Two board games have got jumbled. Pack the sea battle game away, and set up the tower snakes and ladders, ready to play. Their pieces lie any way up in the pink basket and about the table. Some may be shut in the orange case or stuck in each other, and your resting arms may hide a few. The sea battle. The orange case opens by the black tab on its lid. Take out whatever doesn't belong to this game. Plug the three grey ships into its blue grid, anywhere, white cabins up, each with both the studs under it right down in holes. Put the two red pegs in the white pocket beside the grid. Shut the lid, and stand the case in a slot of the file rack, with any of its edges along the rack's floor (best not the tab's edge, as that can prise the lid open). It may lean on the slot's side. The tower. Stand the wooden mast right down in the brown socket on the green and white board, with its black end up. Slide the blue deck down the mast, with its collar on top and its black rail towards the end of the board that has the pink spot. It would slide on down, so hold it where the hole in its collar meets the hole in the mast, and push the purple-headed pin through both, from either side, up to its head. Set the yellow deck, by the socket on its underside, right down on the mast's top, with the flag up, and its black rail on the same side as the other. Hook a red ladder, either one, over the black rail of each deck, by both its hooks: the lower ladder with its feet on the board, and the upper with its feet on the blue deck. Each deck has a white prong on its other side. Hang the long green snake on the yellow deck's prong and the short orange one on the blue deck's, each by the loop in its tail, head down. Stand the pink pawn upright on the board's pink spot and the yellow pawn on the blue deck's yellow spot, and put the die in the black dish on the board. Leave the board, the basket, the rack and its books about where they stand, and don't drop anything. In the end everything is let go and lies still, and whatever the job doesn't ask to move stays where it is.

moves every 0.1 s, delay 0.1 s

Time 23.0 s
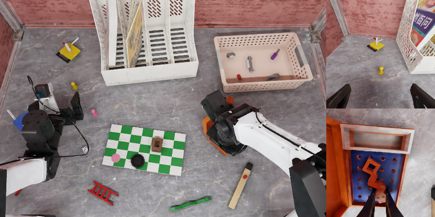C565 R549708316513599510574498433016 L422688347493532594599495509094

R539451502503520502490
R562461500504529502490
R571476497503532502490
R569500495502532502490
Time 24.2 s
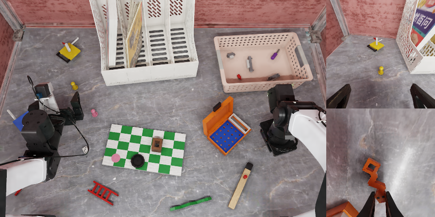C565 R585707315516599502528497404016 L422688347493532594599495509094

R496499505504501501490
R497499504504501501490
R497498503
R498497502
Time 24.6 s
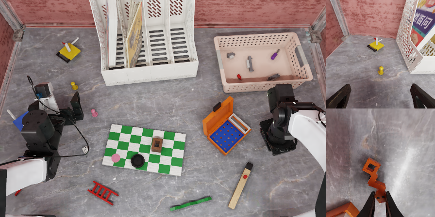C565 R584708315515599503527499404016 L422688347493532594599495509094

R499496502
R500497501
hold
hold
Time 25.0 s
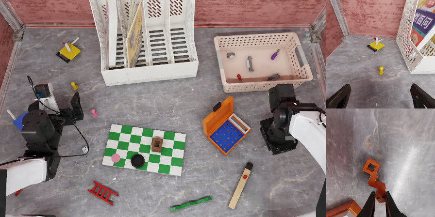C565 R584707316515599506526501403016 L422688347493532594599495509094

hold
R500507500
R499513500
R500517500
R500518500
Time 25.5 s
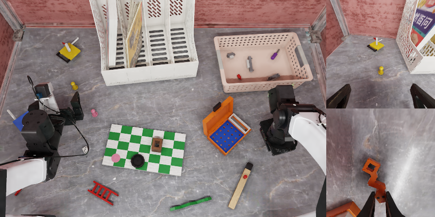C565 R584709316515599506526502404016 L422688347493532594599495509094

R500515501
R500510501
R500506501
R499505500
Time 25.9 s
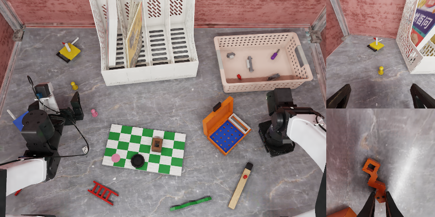C565 R584711316515599507526503404016 L422688347493532594599495509094

R499506499
R500505499
R500505499
R500503499
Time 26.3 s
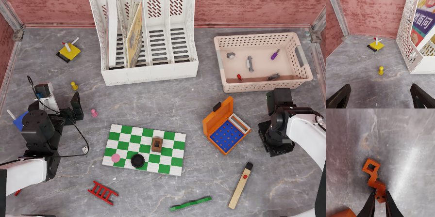C565 R584712316515599506526502403016 L422688347493532594599495509094

hold
R500501500499500500517
R500501500499500500517
R500501500499500500514
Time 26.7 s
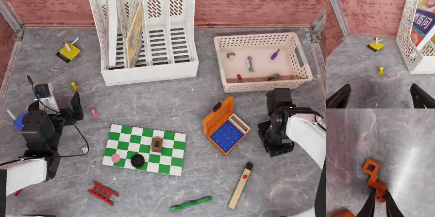C565 R584712315515599504526500403031 L422688347493532594599495509094

R499501502
R499501503
R499501503
R499501503
R499501502
R499501502
R499501502
R499501502
R499501502
R499501502
R499501502
R499501502
R499501502
R499501502
R499501502
R499501502
R498488500
R496475498499500501500
R491459494
R486447488499500503500
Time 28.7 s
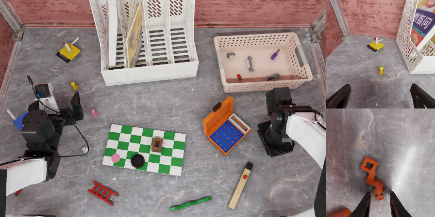C565 R583709316515599503526499404031 L422688347493532594599495509094

R480450475499500504500
R476460464497501505500
R474470456495501506500
R481480463495502505500
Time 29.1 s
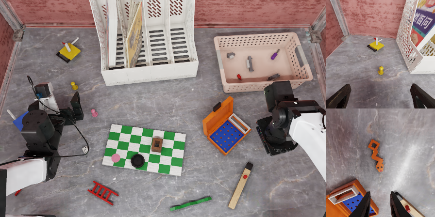C565 R576696311510599506528503404031 L422688347493532594599495509094

R481488461495502505507
R481495461495501505507
R479497461495500505500
R482496466497501504500
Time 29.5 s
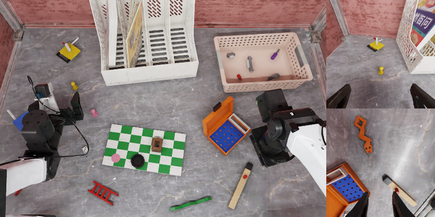C565 R569694302505600503529501404038 L422688347493532594599495509094

R489495476498502503500
R493499479498502502500
R496502482498502502500
R496504482
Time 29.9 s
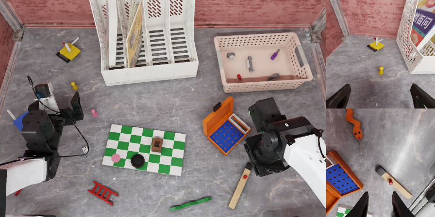C565 R565695296502600501529500404038 L422688347493532594599495509094

R496503486
R496501489500501502500
R496501491
R496501491
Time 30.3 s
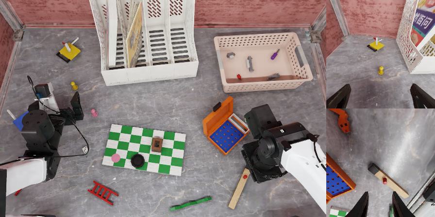C565 R564697293501600498528498404038 L422688347493532594599495509094

R496502491501500502500
R498500493
R499498495
R500496497
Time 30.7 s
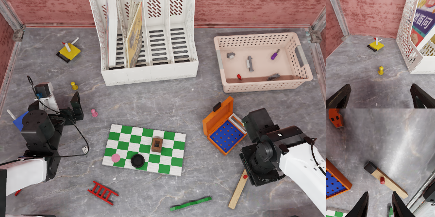C565 R563699292500600498528498404038 L422688347493532594599495509094

R500496497
R501496496
R501496496
R501496496
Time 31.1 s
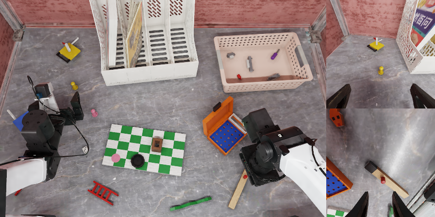C565 R563698292499600500528500404038 L422688347493532594599495509094

R501498496
R501500496
R501500496
R501500497
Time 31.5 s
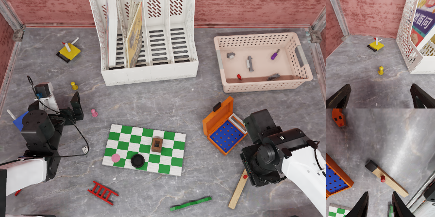C565 R563698291499600500528500404038 L422688347493532594599495509094

hold
hold
hold
hold
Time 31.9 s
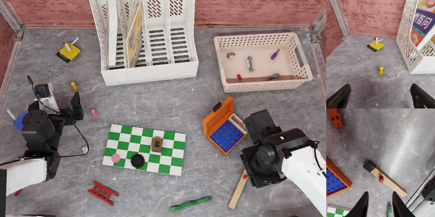C565 R563698291499600499528499404038 L422688347493532594599495509094

hold
R499510500502500498500
R498521499503499496500
R499525501504499496500
R500523508505500496500
R502519513506501497500
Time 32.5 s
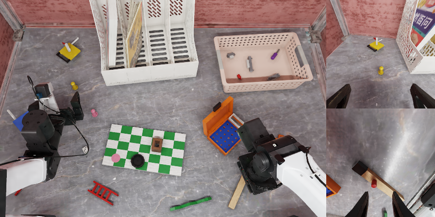C565 R562704287502600498530497405038 L422688347493532594599495509094

R502519513505501498500
R502513511504501498500
R501507511504501498500
R501503511504501498500
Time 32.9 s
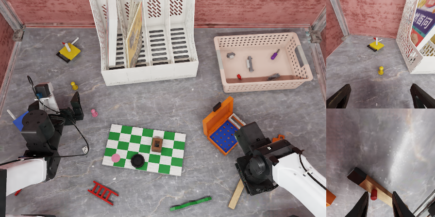C565 R562709288502600499530498404038 L422688347493532594599495509094

R502502509503501498500
R502502507
R502502506
R502501505
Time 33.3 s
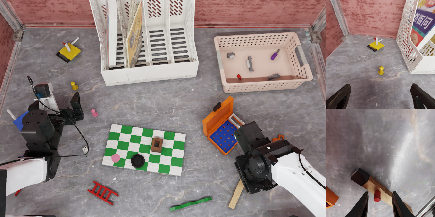C565 R562709289503600500529499404038 L422688347493532594599495509094

R501500504
R501500503
hold
hold
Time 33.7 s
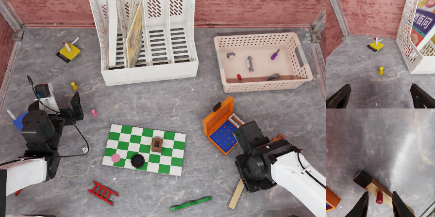C565 R563709290504600501529500404038 L422688347493532594599495509094

hold
R500499500500500500463
R500499500500500501463
R500499500500500501484
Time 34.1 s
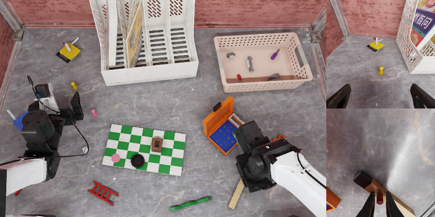C565 R563709290504600502528500404012 L422688347493532594599495509094

R500500499500499500490
R499500499500499500490
R499500499500499500490
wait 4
R500496499
R500492499
R500488499
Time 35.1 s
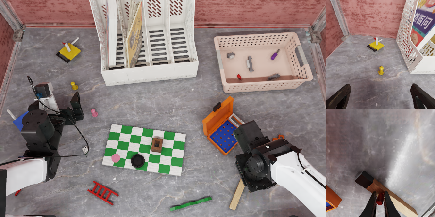C565 R563709290504600502529501404012 L422688347493532594599495509094

R500485500
R499487501
R499491501
R500495500
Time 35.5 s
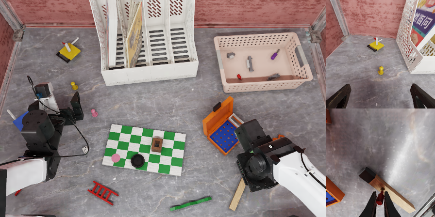C565 R563706290504600502529501404012 L422688347493532594599495509094

R500496500
R499496502
R499497502
R499497502
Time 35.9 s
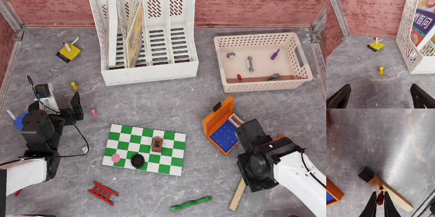C565 R563705290504600502529500404012 L422688347493532594599495509094

hold
hold
hold
hold
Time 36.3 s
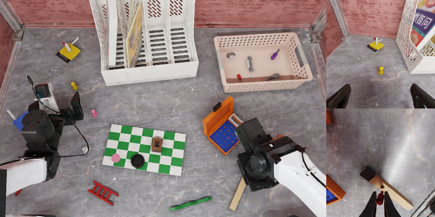C565 R563705290504600502529500404012 L422688347493532594599495509094

R500485508499502501490
R501470515499504502490
R502463537499509503490
R506468549497514504490
R507483558494516504490
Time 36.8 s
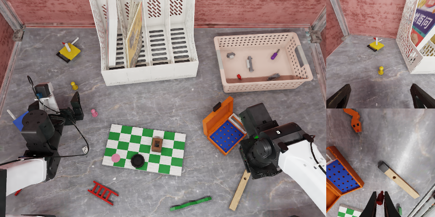C565 R563693303502600505522505402012 L422688347493532594599495509094

R506492562494516505490
R505506560495516506490
R504516558496517506490
R503527537496513505490
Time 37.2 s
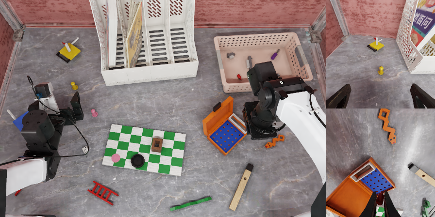C565 R565692324500600502507502400011 L422688347493532594599495509094

R501533521497510504490
R500525507499506503490
R500516503500505503490
R501512501499504503490
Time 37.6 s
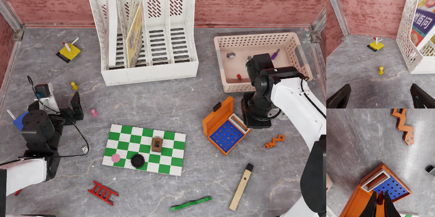C565 R565697329498600501501501400011 L422688347493532594599495509094

R501511500498504502490
R502511499498504502490
R502510499498503502490
R502510498498503502491
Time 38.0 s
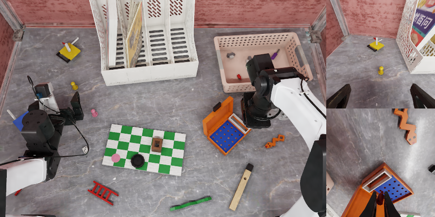C565 R565698330497600501499501400011 L422688347493532594599495509094

R501507498
R499504499
hold
hold
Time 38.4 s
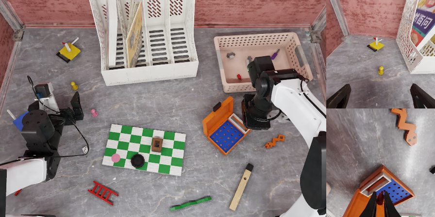C565 R565700330496600500498500400011 L422688347493532594599495509094

hold
hold
R502507500500500499491
R503513500501500498491
R503517500
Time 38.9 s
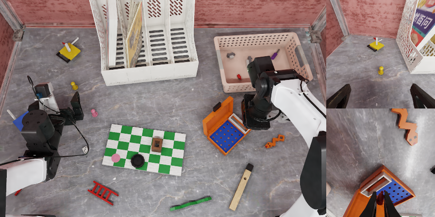C565 R565701329496600500497500400011 L422688347493532594599495509094

R503516502
R502509505
R502504505
R502500504
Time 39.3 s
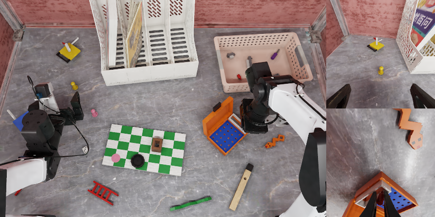C565 R565705329496600500497499400011 L422688347493532594599495509094

R502499503
R502499503
R502500503
R502499503
R502499502
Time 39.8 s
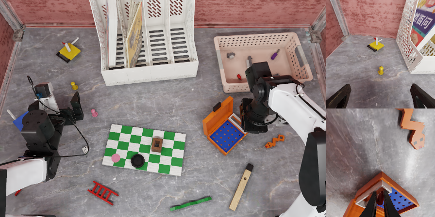C565 R565705329496600500497500400011 L422688347493532594599495509094

R502500501
hold
R501500500500500499515
R501500500500500500515
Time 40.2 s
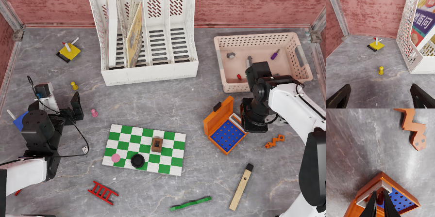C565 R565706329497600501497501400012 L422688347493532594599495509094

R500499500500500500513
hold
R499500498
R499500498
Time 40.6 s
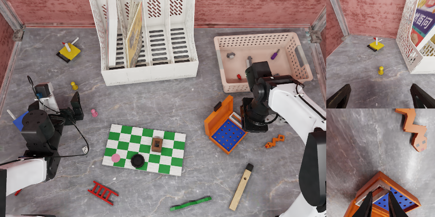C565 R566705330498600502497502400025 L422688347493532594599495509094

R499500498
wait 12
R500490498 L507498495497501500500
R500480497 L515496490495502500500
R500473498 L525500482493503500468
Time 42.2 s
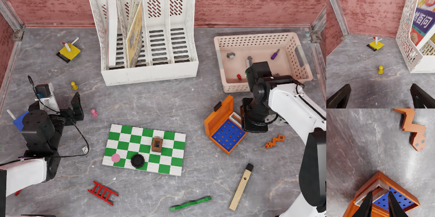C565 R566705328497600499497499400025 L424687347495534594600495507094

R501466504 L529508476491503500468
R501465509504500500500 L526520473489501500482
R501473508503500500500 L521531471487500501477
R501482505 L516532474489499502477
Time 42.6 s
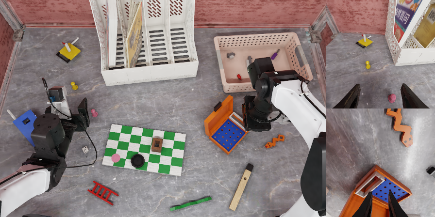C565 R565698328497600499497499400025 L436688340502539592600496500054

R502488505 L512528478491499502487
R502489507503500499500 L509522483494499502500
R501489509504500499500 L503515489496498502500
R501489509504500499500 L501516493496498502500
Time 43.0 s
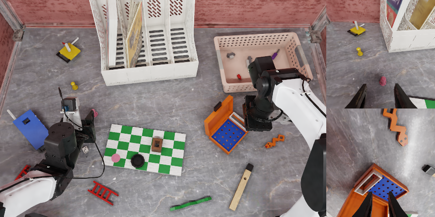C565 R565698327497600497497497400025 L441695335503545589600498497042

R502491508504500499500 L500515496496498501500
R502494505503500499500 L501515497496498501500
R502496503 L502512498
R502498502 L502509499499499501500
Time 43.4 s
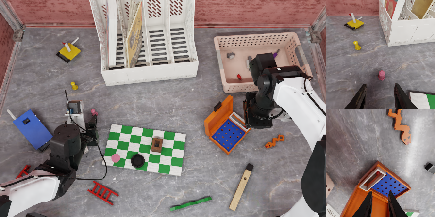C565 R565696329496600500497500400025 L442699334503549587600500497042

R502499502 L502508500
L502507500499499501500
L502506500
L500503500
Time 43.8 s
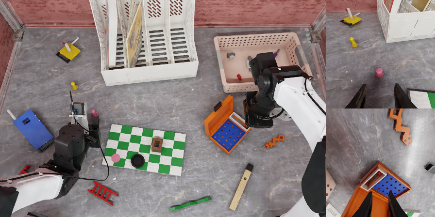C565 R566696329497600501497501400025 L443702334503551586600501496042

hold
L498499501
L498499501
hold
hold
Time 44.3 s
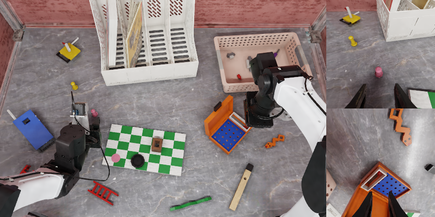C565 R566695329498600501497501400025 L443702334502551586600501497042

hold
hold
hold
L500504507500506500500
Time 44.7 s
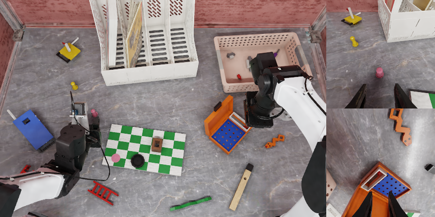C565 R566695329498600501497501400025 L443702334501550586600501498042

L499507514501512500500
L500509520501514500500
L503505524502515500500
L511499527504513499500
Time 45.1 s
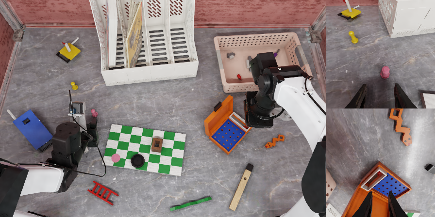C565 R566695329498600501497501400025 L440708337506554584600501493042

L512499527505511500500
L510498518504508500500
L506496511503506500500
L503493506503504500500
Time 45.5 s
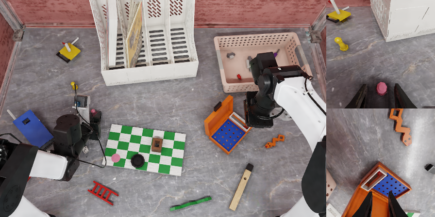C565 R566695329498600501497501400025 L442709343512552584599500486042

L503493506503503500500
L502494505503503500500
L502495505502503500500
L501496504501503501500
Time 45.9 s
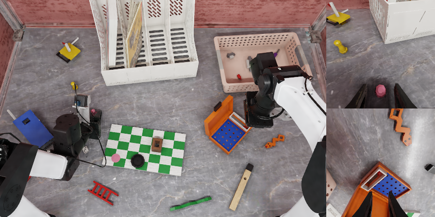C565 R566695329498600501497501400025 L443708344513551585599500485042

L501498502
hold
L500501498
L500502498
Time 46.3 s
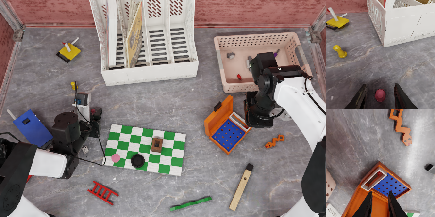C565 R566695329498600501497501400025 L443707344514550586599501483042

L499502498
hold
hold
hold
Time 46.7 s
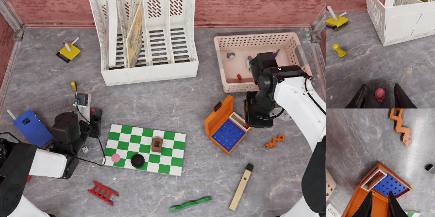C565 R566695329498600501497501400025 L443708344514551585599501483042

L500499500501499499460
L500498500501499499460
L500498500501499499479
L500498500501499500488
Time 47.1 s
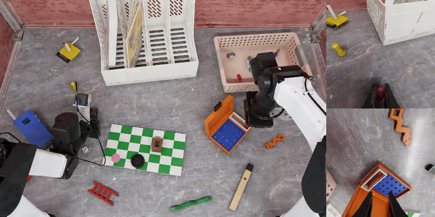C565 R566695330497600501497501400025 L443708344514551585599501483012

L500498500501499500488
L500498500501500499488
hold
hold
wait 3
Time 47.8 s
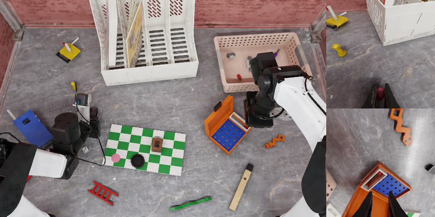C565 R566695330497600501497501400025 L443708344514550585599501483012

hold
hold
L501489499499501501490
L503478497498503501490
L513466480498516501490
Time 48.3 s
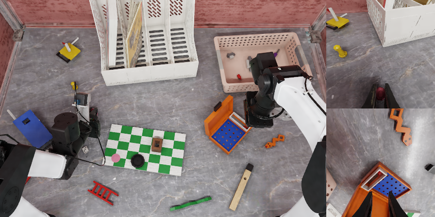C565 R566695330497600501497501400025 L443703344515549586599500483012

L523463464497530501490
L533478445495542502490
L541498430492549504490
L547520421490554505490
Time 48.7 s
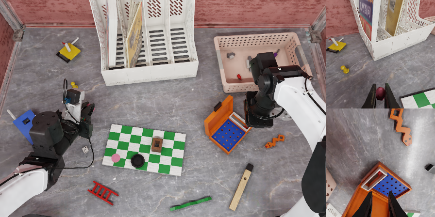C565 R566695330497600501497501400025 L449685335539541583590503456012

L549527418491555505490
L546531423493554504490
L542532428495552502490
L530535446495539501490
